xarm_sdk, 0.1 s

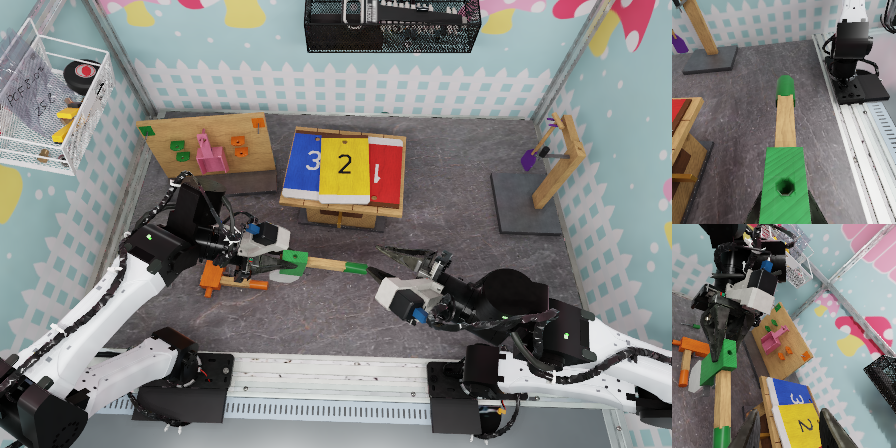R 109 -75 366, 51 86 -9, 65 -32 69, 36. L 159 74 248, 1 -91 -42, -100 3 -9, 20. Camera -139 -19 922, 48 2 -87, 4 -100 0
right.set_servo_cartesian([109.4, -74.8, 366.4, 97.4, -46.0, 143.9])
right.set_gripper_position(322)
left.set_servo_cartesian([158.9, 73.7, 248.5, -168.6, -64.3, -102.1])
left.set_gripper_position(176)

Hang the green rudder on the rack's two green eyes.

right.set_servo_cartesian([95.9, -78.1, 341.3, 110.3, -56.9, 142.9])
right.set_gripper_position(319)
left.set_servo_cartesian([150.3, 70.3, 261.8, -162.3, -66.8, -110.9])
left.set_gripper_position(0)
